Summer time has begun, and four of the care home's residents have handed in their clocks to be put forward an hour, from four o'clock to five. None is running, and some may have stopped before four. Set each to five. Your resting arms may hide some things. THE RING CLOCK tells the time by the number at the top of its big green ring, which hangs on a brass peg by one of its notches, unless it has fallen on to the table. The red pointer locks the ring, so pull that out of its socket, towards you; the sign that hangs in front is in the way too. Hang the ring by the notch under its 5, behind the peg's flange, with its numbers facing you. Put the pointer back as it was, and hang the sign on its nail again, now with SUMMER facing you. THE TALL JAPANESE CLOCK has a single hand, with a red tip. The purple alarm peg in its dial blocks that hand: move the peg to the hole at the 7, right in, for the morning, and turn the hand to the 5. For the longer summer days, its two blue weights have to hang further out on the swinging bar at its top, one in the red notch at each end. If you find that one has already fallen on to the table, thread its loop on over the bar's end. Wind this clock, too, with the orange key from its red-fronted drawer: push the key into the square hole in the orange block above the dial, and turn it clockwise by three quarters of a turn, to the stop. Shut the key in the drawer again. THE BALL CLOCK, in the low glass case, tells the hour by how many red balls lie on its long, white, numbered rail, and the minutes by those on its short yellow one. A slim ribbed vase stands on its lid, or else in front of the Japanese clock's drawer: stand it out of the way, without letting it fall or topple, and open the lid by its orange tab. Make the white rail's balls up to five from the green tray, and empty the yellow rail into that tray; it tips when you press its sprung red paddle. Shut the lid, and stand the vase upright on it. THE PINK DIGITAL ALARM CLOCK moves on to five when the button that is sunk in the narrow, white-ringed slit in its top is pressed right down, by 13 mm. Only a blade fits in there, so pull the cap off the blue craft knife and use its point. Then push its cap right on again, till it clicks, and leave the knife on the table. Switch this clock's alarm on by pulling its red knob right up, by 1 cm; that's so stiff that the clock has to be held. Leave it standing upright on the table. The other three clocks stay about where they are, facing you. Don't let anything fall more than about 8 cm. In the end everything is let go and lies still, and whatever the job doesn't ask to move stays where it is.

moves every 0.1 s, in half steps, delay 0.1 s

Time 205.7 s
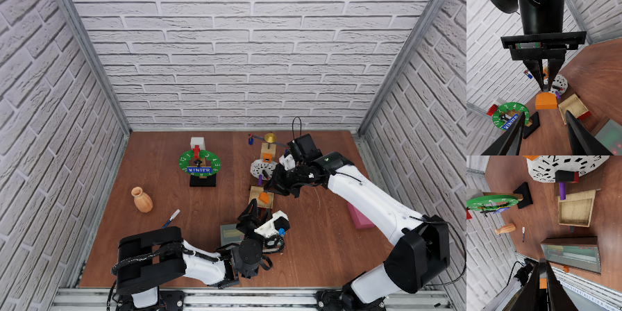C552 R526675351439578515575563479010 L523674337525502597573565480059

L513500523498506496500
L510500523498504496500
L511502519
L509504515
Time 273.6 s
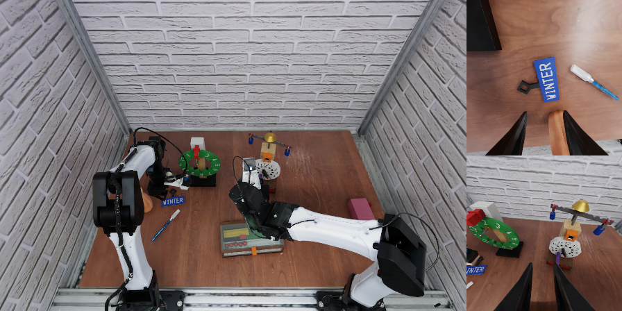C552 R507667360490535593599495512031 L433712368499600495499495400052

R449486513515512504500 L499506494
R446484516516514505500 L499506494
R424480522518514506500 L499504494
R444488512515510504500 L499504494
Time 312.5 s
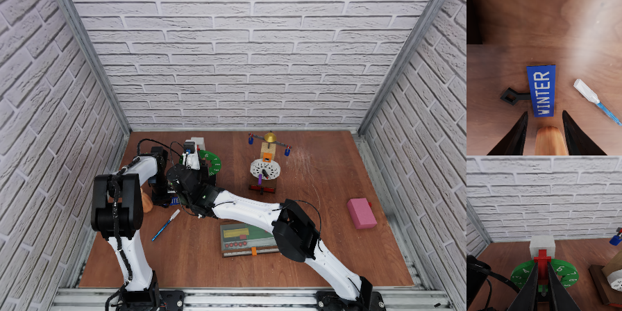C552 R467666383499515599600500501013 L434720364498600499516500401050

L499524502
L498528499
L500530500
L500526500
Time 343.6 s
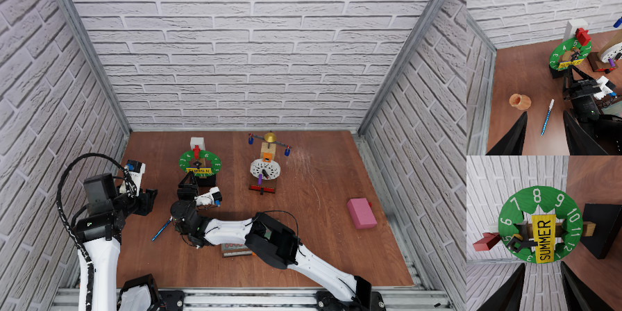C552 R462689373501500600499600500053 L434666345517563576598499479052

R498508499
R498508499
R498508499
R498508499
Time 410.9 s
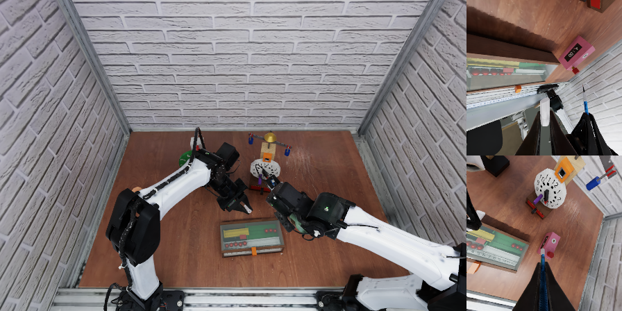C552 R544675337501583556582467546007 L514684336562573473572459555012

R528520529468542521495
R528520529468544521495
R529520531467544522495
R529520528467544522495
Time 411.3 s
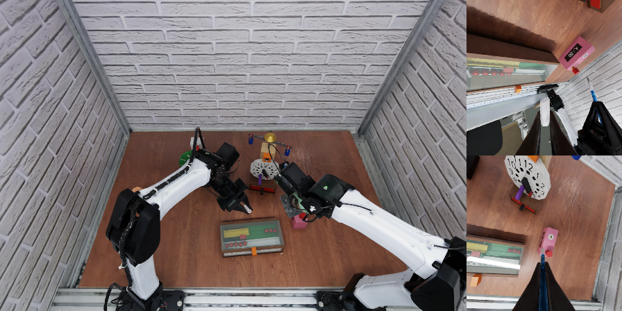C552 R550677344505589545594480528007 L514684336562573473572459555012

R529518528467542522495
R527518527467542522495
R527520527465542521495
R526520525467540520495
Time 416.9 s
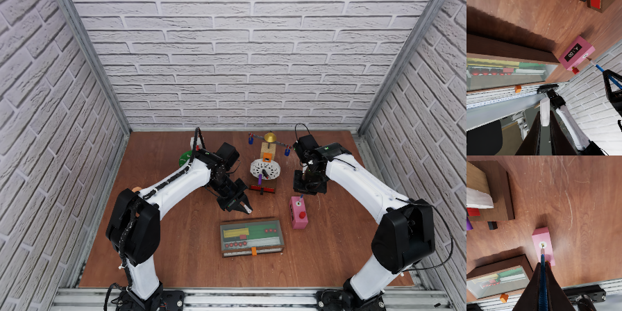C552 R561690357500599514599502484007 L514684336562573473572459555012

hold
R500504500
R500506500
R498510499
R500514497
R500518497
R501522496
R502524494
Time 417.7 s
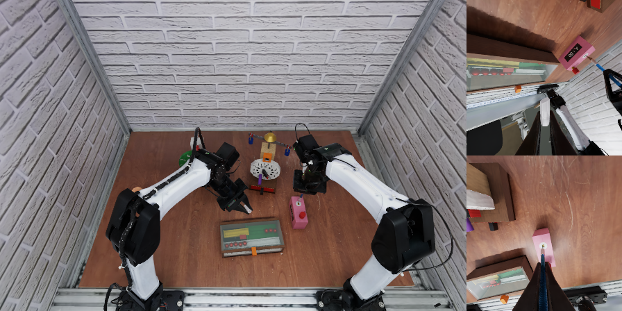C552 R561691357500599515599503484007 L514684336562573473572459555012

R502524494
R502520494
R501516496
R501512496
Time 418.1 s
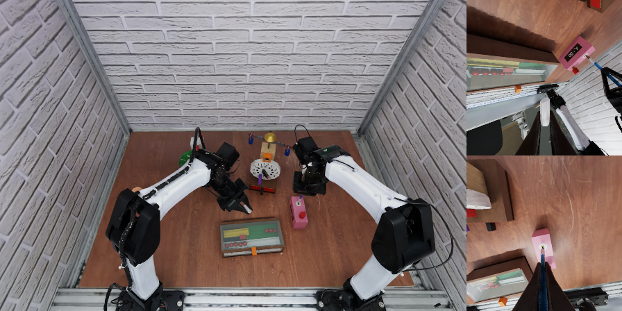C552 R561692357500599515599503484007 L514684336562573473572459555012

R502512494
R502512494
R502512494
R501510496
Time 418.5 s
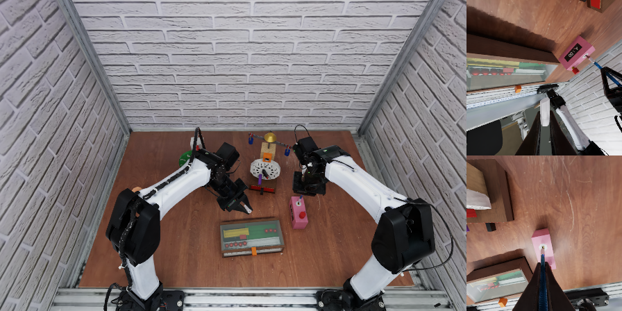C552 R561693357500599515599503484007 L514684336562573473572459555012

R501508496
R501504496
R501504496
hold
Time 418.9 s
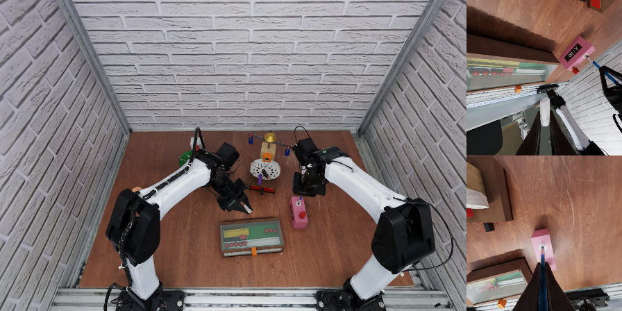C552 R561694357500599515599502484007 L514684336562573473572459555012

hold
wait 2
R498504499
R498508499
R500512500
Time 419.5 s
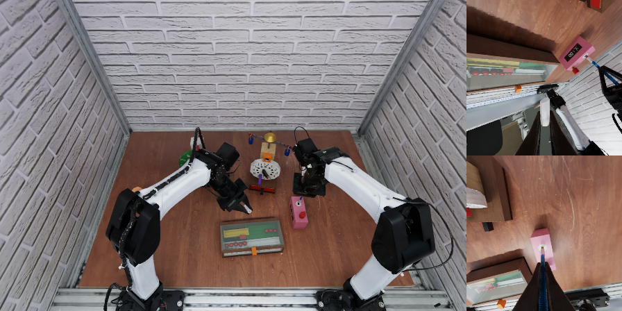C552 R561695357500599514599502484007 L514684336562573473572459555012

R500512500
R500512500
R499512502
R500510500
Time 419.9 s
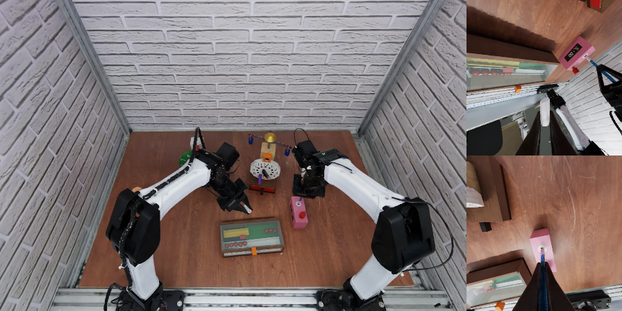C552 R561696357500599514599502484007 L514684336562573473572459555012

R501510498
R500510500
R500510500
R500510500
R500510500
R500510500
R500510500
R500510500
R500510500
R500510500
R500510500
R500510500
R500510500
R500510500
R500514500
R500518500
R500518500
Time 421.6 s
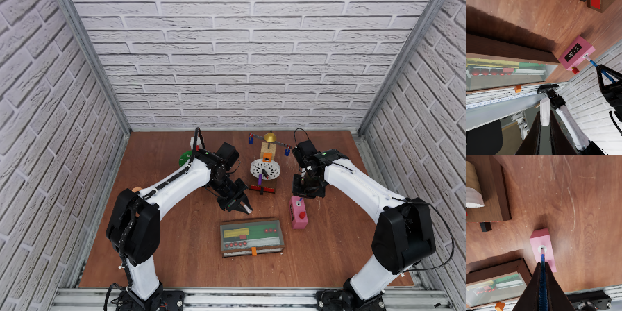C552 R561696357500599515599503484007 L514684336562573473572459555012

R500518500
R500518500
R500518500
R500518500
R500518500
R500518500
R500518500
R500518500
R500518500
R500518500
R500518500
R500518500
R500518500
R500518500
R500510500
R498504499
R500498500
R500490500
R500484500
R499478502
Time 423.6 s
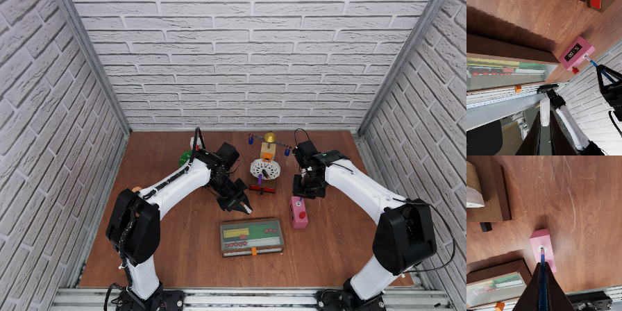C552 R561696357500599515599503484007 L514684336562573473572459555012

R499470502
R498466503
R498446503
R498430503
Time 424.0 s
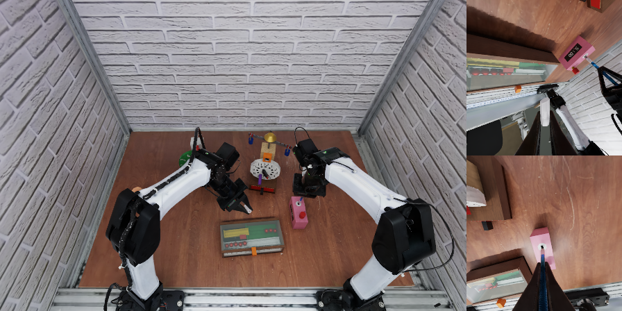C552 R561693356500599514599502484007 L514684336562573473572459555012

R494428498505496497495
R491442488508490493495
R485460470513478487495
R477460461522468485495
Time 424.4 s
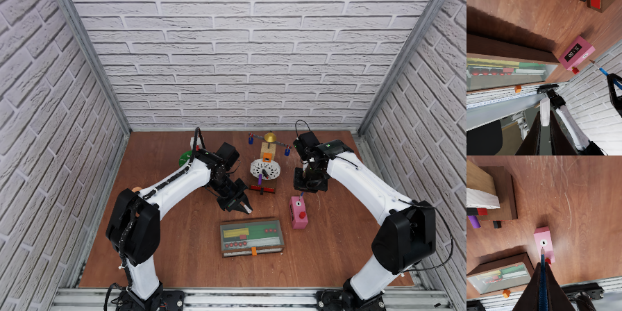C552 R560687356501599515599501487007 L514684336562573473572459555012

R474456459531460484495
R474454465536458483495
R474456475539458483495
R473460479539458483495
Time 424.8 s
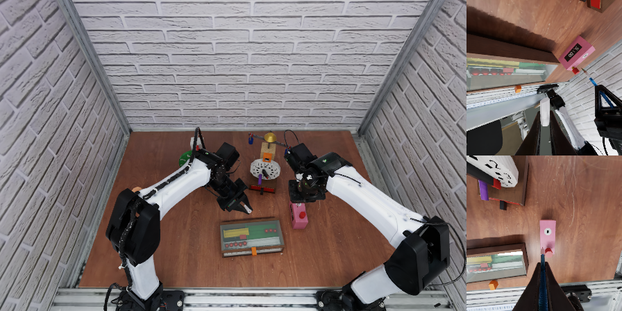C552 R554684346504597526599493510007 L514684336562573473572459555012

R473460479539458483495
R472458481541458484495
R470456479541460484495
R469454481542460485495
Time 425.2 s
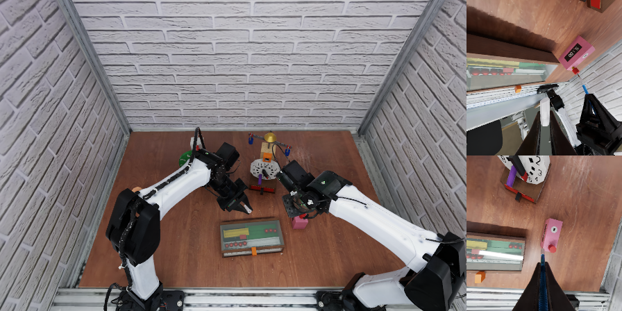C552 R549682339504592540593482533007 L514684336562573473572459555012

R481460495533474490495
R484460498532476492495
R484460498532478492495
R482462491531476494495
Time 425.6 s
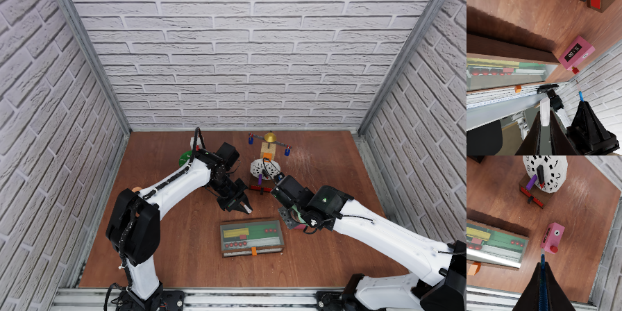C552 R546680335502587550585472545007 L514684336562573473572459555012

R485464496525484497495
R488464503524488499495
R489466504521490499495
R487468500521488499495
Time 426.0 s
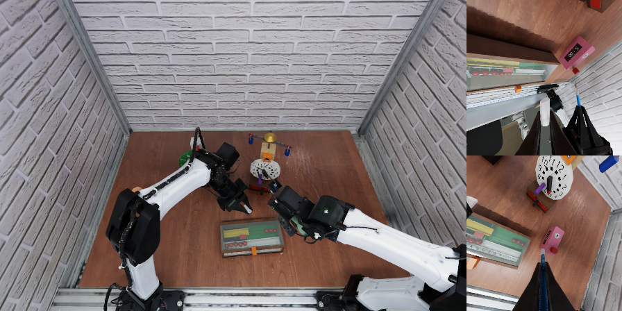C552 R544679333500583556578466552007 L514684336562573473572459555012

R488466499521488499495
R487466497520488500495
R487466497522488502495
R490468503519494502495
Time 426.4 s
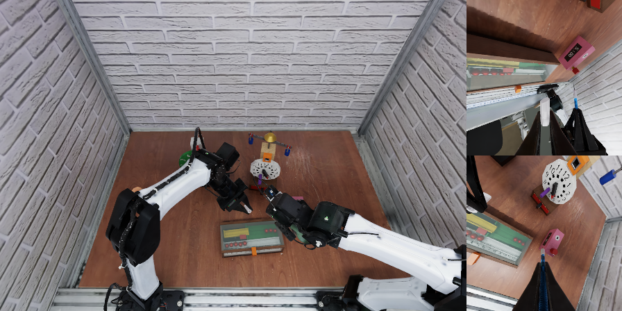C552 R542678331497581559573461556007 L514684336562573473572459555012

R495470506516498505495
R497470510513502506495
R497472510512502507495
R495472509512502507495
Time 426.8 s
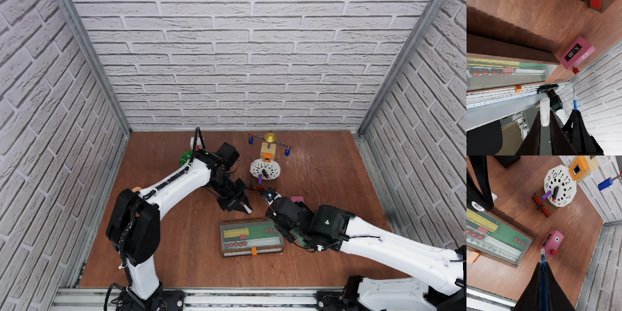C552 R542677330497580561571459557007 L514684336562573473572459555012

R495472509512502507495
R497476508511502506495
R498482506506502505495
R498488503
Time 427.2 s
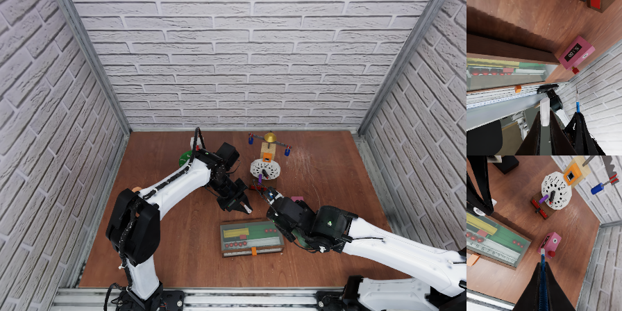C552 R542675331496577564572458555007 L514684336562573473572459555012

R496492502
R496494502
R496494502
R497494500
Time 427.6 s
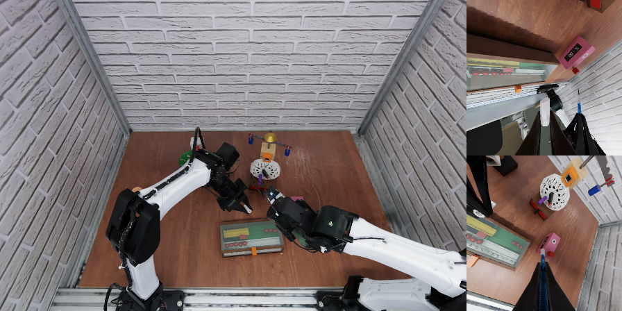C552 R542674331496576565573458554007 L514684336562573473572459555012

hold
hold
hold
hold
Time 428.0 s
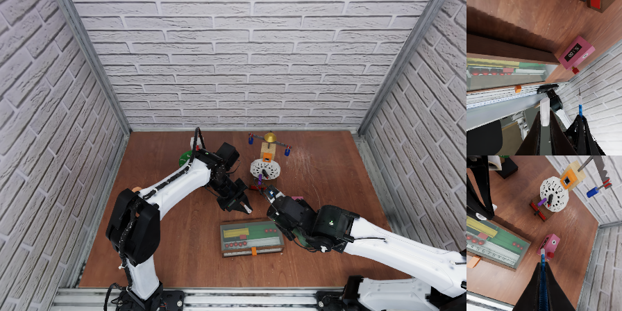C552 R541674332495576565573458554007 L514684336562573473572459555012

R488498486508486493495
R477492471516472490495
R470488461524462483495
R475490460528460481495
R477492464529460477495
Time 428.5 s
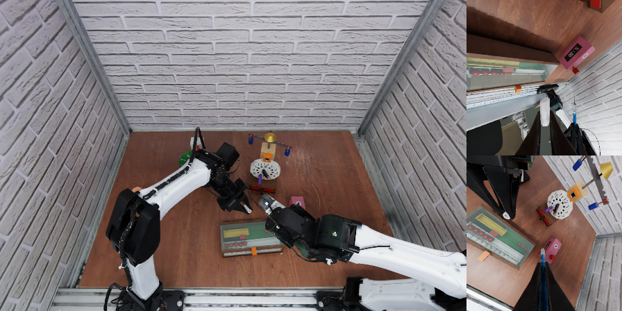C552 R536671325486570570561451562007 L514684336562573473572459555012

R476494466531460476495
R473492466531460476495
R472492468533460478495
R472490468533460478495
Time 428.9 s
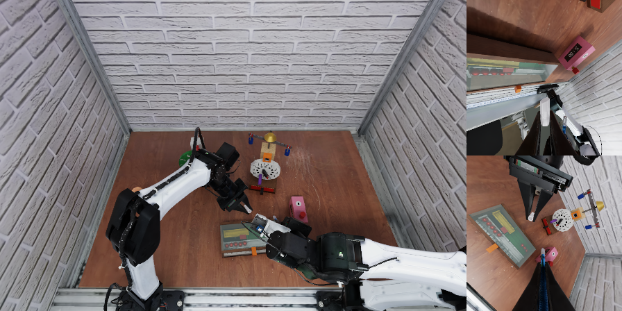C552 R531669318475562574540437566007 L514684336562573473572459555012

R472488468533460478495
R470488466533460478495
R469488465533460478495
R473494476530466481495
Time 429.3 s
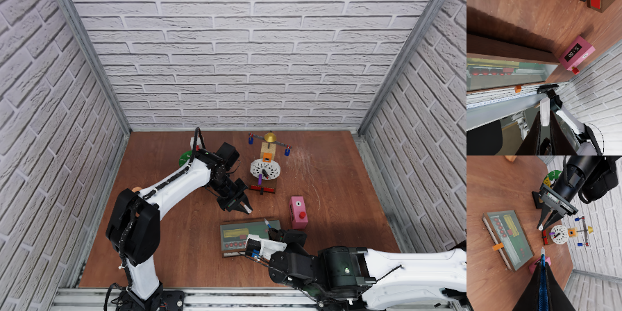C552 R525666311462554575519425563007 L514684336562573473572459555012

R477500484526472483495
R483508502520482488495
R486512512512488491495
R487516520508494493495
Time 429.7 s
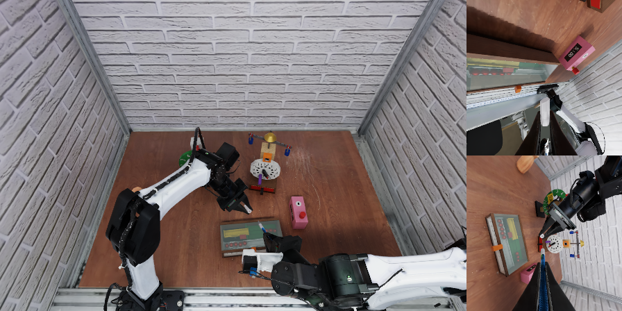C552 R522666309456549576507418557007 L514684336562573473572459555012

R487520523505496497495
R487524520
R485530519
R486528517
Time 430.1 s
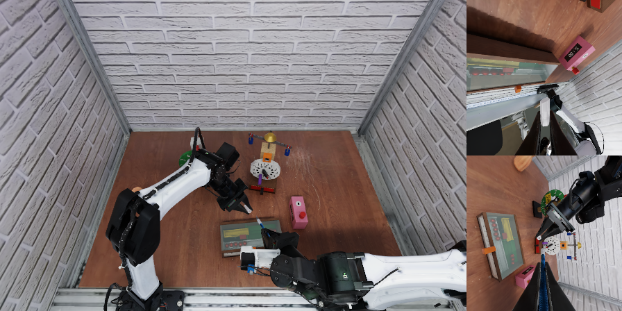C552 R522666313457546577507416554007 L514684336562573473572459555012

R485528516
R486528512497494498495
R484528510497496498495
R486530512497496498495
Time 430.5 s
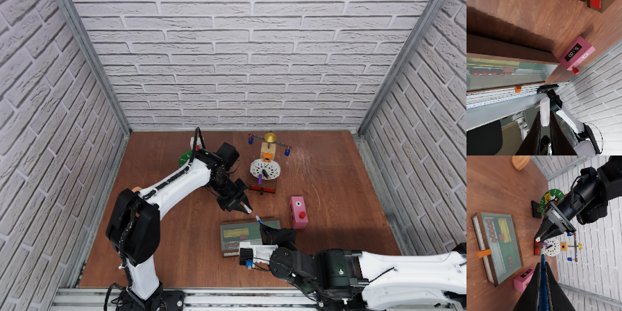C552 R520667316457546577507416554007 L514684336562573473572459555012

R487530510497496498495
R491528508497496498495
R490524503497494498495
R493522499497494498495
